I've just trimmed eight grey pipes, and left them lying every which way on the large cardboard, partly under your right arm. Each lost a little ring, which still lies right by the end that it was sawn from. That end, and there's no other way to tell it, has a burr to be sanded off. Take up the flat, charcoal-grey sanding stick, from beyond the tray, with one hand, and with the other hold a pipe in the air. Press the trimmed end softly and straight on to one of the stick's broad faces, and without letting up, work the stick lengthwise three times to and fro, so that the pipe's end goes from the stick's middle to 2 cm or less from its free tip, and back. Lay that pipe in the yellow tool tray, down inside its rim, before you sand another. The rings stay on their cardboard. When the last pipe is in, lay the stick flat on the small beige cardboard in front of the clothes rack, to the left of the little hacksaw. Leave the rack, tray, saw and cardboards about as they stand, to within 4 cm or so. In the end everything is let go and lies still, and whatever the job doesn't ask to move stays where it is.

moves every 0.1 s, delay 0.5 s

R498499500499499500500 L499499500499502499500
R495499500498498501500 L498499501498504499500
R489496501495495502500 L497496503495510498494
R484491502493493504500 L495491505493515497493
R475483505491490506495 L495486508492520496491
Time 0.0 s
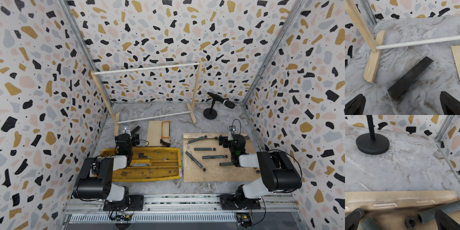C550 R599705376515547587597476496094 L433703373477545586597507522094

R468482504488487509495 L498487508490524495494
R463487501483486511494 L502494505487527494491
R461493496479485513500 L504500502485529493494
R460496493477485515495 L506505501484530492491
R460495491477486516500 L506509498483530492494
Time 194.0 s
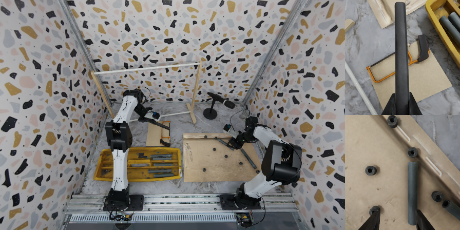C550 R596706362468593520560503580043 L472688387555583492461517409014

R510487511505499497500
R509487511505499497500
R509487510505499497500
R509487510505499498500
R508490509504499498500
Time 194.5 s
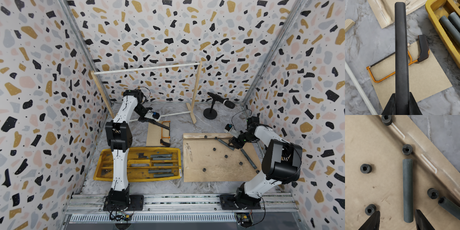C550 R598706363468593521561503579043 L472688387555583492461517409014

R505494505503499498500
R501498501
hold
hold
R499504500
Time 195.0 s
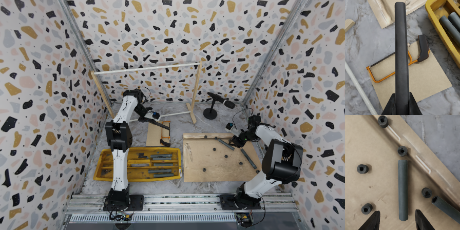C550 R600704365469592523561500580043 L472688387555583492461517409014

R499509500
R497521502
R495534502499500500500
R495543502
R495545503
R496537504
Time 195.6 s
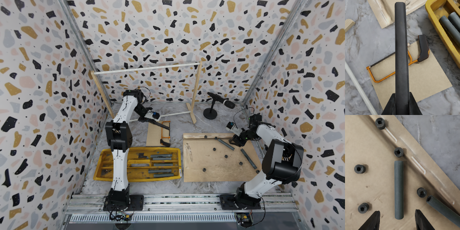C550 R601703366470592525560498580043 L472688387555583492461517409014

R498530505
R499522505
R499519504
R498514501
R498510499
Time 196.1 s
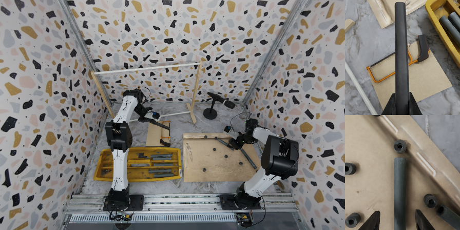C550 R600715366469592523559500581043 L472688387555583492461517409014

R497508498
R497508497
R497508496
R497508496
R497507496
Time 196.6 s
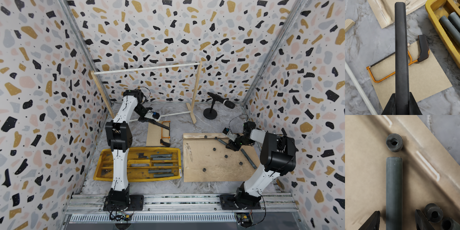C550 R600721368470592525559497581043 L472688387555583492461517409014

R498505498
R499504498499500500460
R499503498499499499460
R499503496498499500476
R499503494497499500482
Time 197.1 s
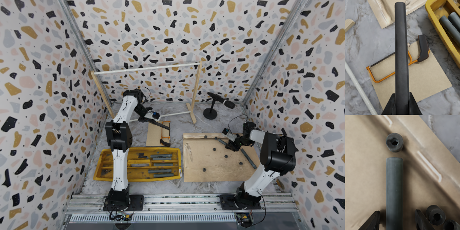C550 R600722367470592525559498580043 L472688387555583492461517409014

R499503494497499500482
R499503495498499500482
R499497496
R499491496
R499476496
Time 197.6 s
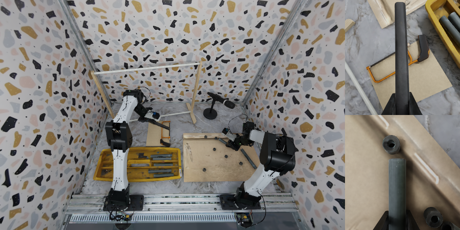C550 R600722368470592527560496580019 L472688387555583492461517409014

R499461496
R501458500
R495448505503503500490
R489444508504507501490
R489451508504507502490
R480459504502513504490
R473467501500518507490
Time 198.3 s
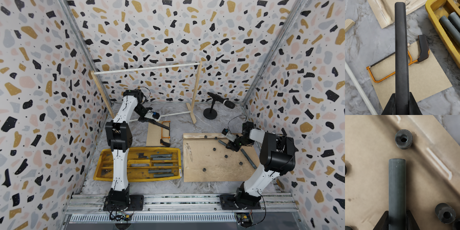C550 R598720364469593519560504580019 L472688387555583492461517409014

R474472502501517506490
R470473500501519508490
R468474500500522510490
R473476503502519509490
R469474505503520510490
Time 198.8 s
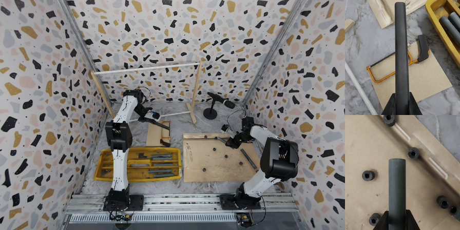C550 R593709363469593517564508576019 L472688387555583492461517409014

R466472506504523512490
R470473507505520511490
R466471508506521513490
R464471509507523514490
R469473510507520513490
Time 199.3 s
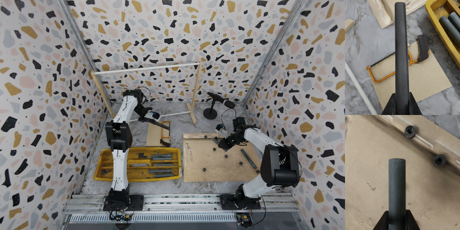C550 R580706358466593514576519562019 L472688387555583492461517409014

R465471510508521514490
R464470513509524515490
R470472513510521514490
R466469513511522515490
R464468515512524516490
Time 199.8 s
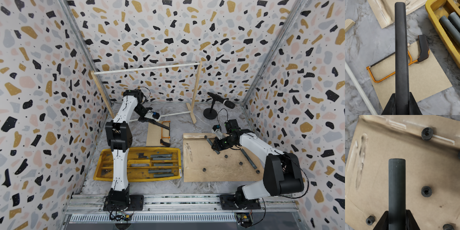C550 R567704353462591517586528543019 L472688387555583492461517409014

R470469517512522514490
R465467516513522516490
R463465518514525517490
R469466519514523515490
R464464517515523517490
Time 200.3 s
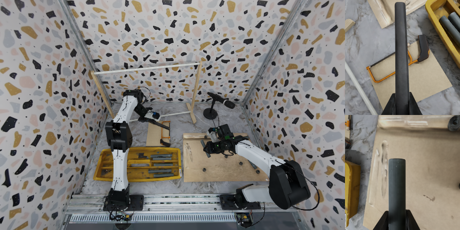C550 R554703348457587523590537524019 L472688387555583492461517409014

R463462519517526519490
R469464519516524517490
R464463517517524519490
R462463518517527520490
R469466519516524518490
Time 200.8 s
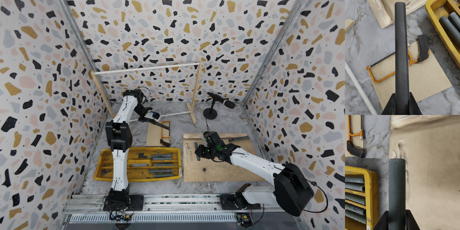C550 R541702343456584533590544508019 L472688387555583492461517409014

R465466516516525519490 L504500499500501500490
R462461517518527520490 L508500497500502500490
R466460519517525519490 L508500497
R459455516518524521490 L519500493500505500490
R458452517520527523490 L530500489500508500490
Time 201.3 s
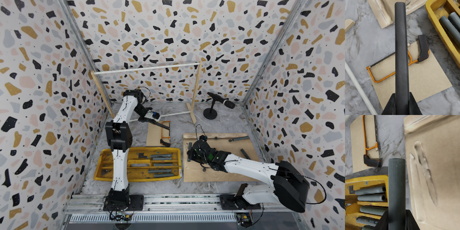C550 R527701340458576549586551494019 L472688387555583492461517409014

R465455518518524521490 L528499489501508500490
R467458513517522520490 L532499486501509500490
R473459514516522519490 L532499485501509500490
R473460514516521518490 L533498485501509500490
R478464511513516516490 L525496489501507500490
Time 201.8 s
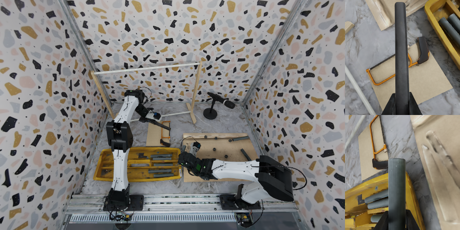C550 R516702338466568565581556483019 L475688386554583491459517410014

R488467513511514513490 L521496490501506500490
R494469516510513512490 L516496491501505500490
R493470516510512511490 L515496492501505500490
R493471514509510511490 L513496493501504500490
R493472513508509510490 L514496493501504500490
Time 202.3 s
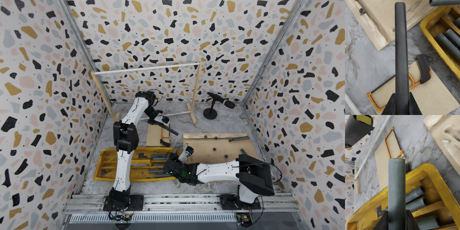C550 R504699338473556578572566478019 L487689381553583484449516416014

R493471511508508510490 L511496494501503500490
R495472513507507510490 L508496496
R498474514507506509490 L507496496501502500490
R500475515506505509490 L507496496
R501475516506504509490 L508496496501503500490
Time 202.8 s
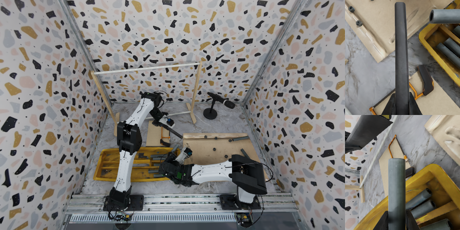C550 R501699339479550584567570475019 L495689377551583480442516420014

R500476515506504508490 L506496497
R501476514506504508490 L504496498
R499475512506504508490 L501497499
R498475511506503508490 L501498499
R499475511506503507490 L501498499
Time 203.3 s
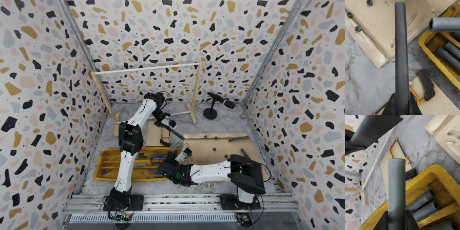C550 R501698340480548585565572475019 L497689375551583478440516422014

R499476511505503507490 L501498499
R500477510505504507490 L501498499
R499479507504503506490
R498482504503502505490
R497488502502501503490
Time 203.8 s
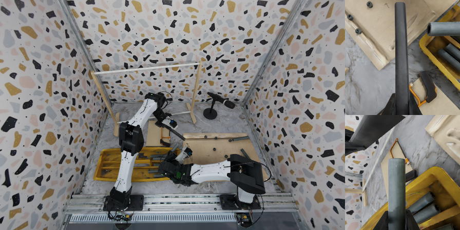C550 R501698341480548586564572475019 L499688375551583478439517423014

R497493501
R497497500
hold
hold
hold
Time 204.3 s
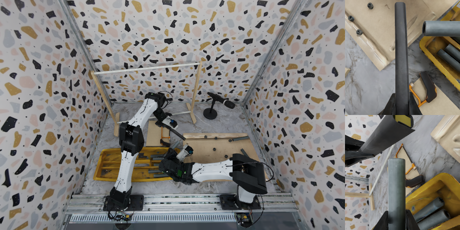C550 R501693343480543588560576476019 L499687375551583478439517423014

R500502499
R500502499
R500503499
R500502499
R500502499
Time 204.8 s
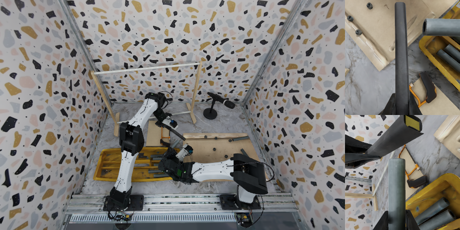C550 R501692344480542589559577477019 L499688374550583478438517423014

R500502499
hold
R502502502 L506500496500502500490
R504501504500499499490 L513500491500504500490
R507501508 L522500484500507500490
R510501511501499499490 L527500479500508500490
R513501512 L524500480500508500490
R513500511 L519500484500506500490
R510499509500497500490 L509500491
R508499508499496500490 L503500496
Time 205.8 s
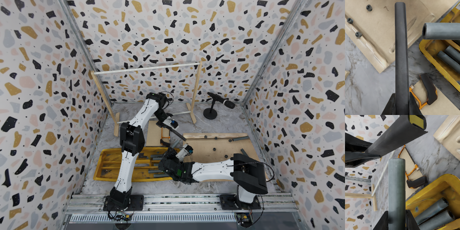C550 R501692344481542589560577477019 L501687373550583477437517424014

R507500507 L493500502499498500490
R506500505 L486500507498496501490
R505500504 L474500513498492501490
R506500503 L464500520497489501490
R506501503 L457501524497487501490
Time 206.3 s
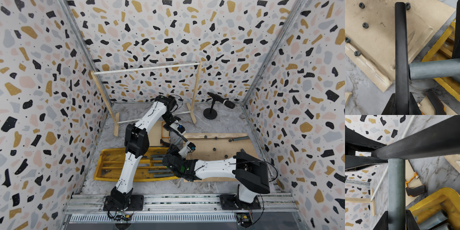C550 R505691348481541589561576477019 L511688367548584473429518431014

R506501503 L455501523497487501490
R506501503 L464501516498490502490
R505500502 L473502509498493502490
R504500502 L484502502498496502490
R503499501 L490502498498498502490
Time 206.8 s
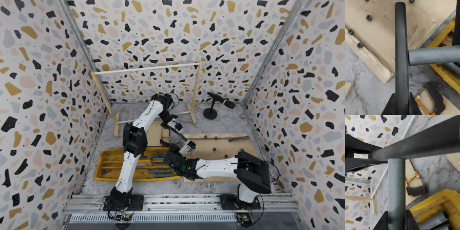C550 R505691349479542588561576478019 L505687372550583477434519427014

R502499501 L498502493498501502490
R502499501 L505502488498503502490
R502499501 L517502480498507502490
R501499501 L527502473498510502490
L525502474497510502490
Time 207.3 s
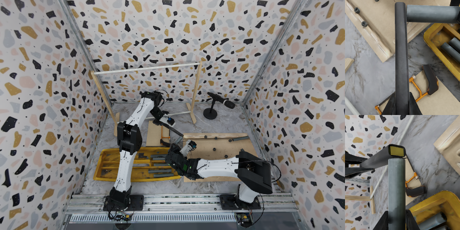C550 R506692349478543588561576478019 L495687379553583483443520420014

L525502470497510502490
L523501469496510502490
L515502473496508503490
L512502475496507503490
L508502477496506503490
L501502482495503503490
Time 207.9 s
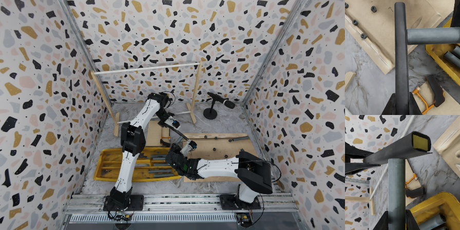C550 R507692349479542588562576478019 L504687374552583479437521426014

L497501486495502503490
L488501493495499503490
L482501499495497503490
L471501507495493503490
L460501515495490503490
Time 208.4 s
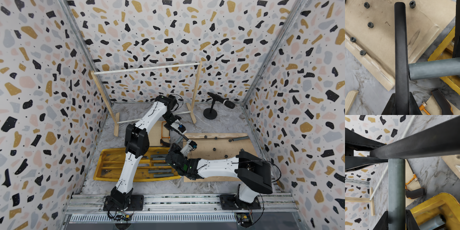C550 R507691350480542588562576478019 L513687369550583475430522432014

L462502514495490503490
L459502515496490503490
L460502514496490503490
L469502508496493503490
L471503506496493503490
L476502504497495503490
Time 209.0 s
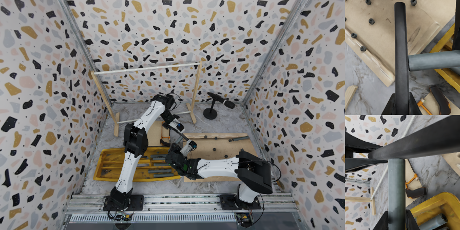C550 R506691350479542588561576478019 L508687372551583477434522429014

L482503500497497503490
L486503498497498503490
L495503492497501503490
L504503487497503503490
L516502479497507503490
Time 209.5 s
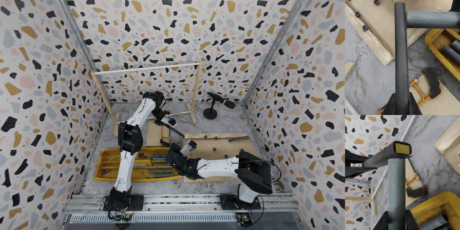C550 R506691350479542588561576478019 L497687378554583482442521421014

L526502472497510503490
L523502473497510503490
L524502470497510503490
L522502469497510503490
L515502474496508503490
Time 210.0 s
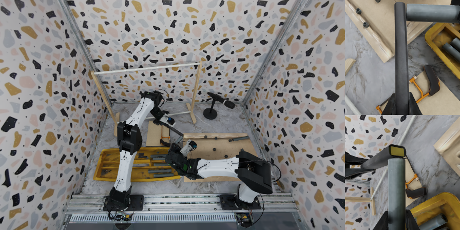C550 R506691350479542588561576478019 L496687379554583483443521420014

L512502476496507503490
L508501478496506503490
L502501483496503503490
L498501487496502503490
L489501495496499503490
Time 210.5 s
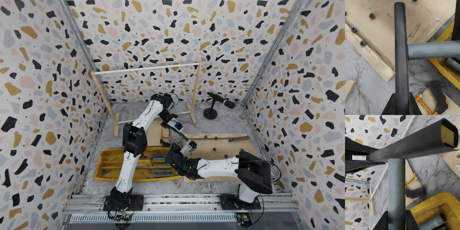C550 R507691349480542588562576478019 L507687372551583478434521428014

L482501501496496503490
L471501509496493503490
L461501517496489503490
L462502516496490503490
R502502500 L460502516496489503490
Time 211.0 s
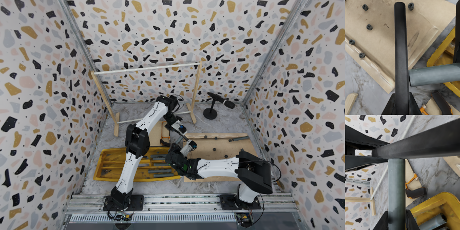C550 R506691349479542588561576478019 L513687368549583475429521433014

R502501500 L460502514496490503490
R502502500 L469502508496493502490
R502502500 L471502506496494503490
R502501500 L475502503497495503490
R502501500 L482502500497497503490
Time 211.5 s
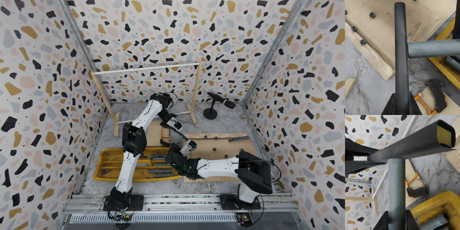C550 R506691350478542588560577478019 L505687374552583479436521426014

R502501500 L486503498497498503490
R501501499 L495502492497501503490
L504502487497503503490
L516502479497507503490
L526502472497510503490
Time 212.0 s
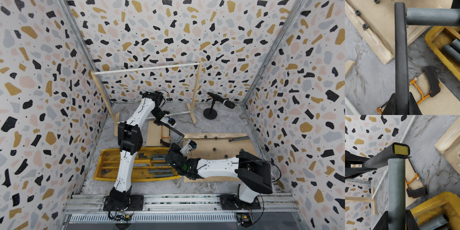C550 R506691350479542588561576478019 L496687379553583483443521421014

L523502472497510502490
L524502469497511502490
L520502470496510503490
L515502473496508503490
L512502474495507503490
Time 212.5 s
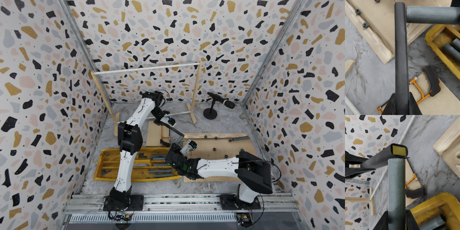C550 R507691350480542588562575478019 L498687378553583482442521421014

L509502476495506503490
L502502482496503503490
L498502486496502503490
R495501496 L495502489496501503490
R492502492 L494501490496500503490
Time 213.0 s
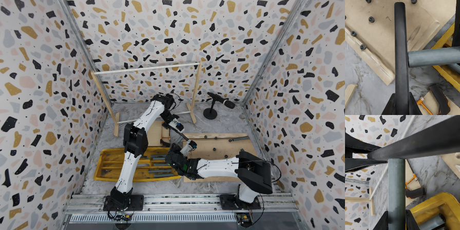C550 R507691349480542588562575478019 L510687370550583477432522430014

R489503489 L494501490496500503490
R488504489 L494501491496500503490
R491505491 L495500493497500502490
R492506492 L497498496
R491507491 L498497499
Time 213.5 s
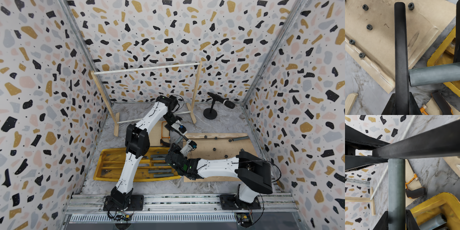C550 R506691349480542588561576478019 L513687368549583474429521433014

R490507490 L499496500
R489507490 L500495501
R490507490 L501495502
R491507491 L501495503
R493508492498498498490 L501495503
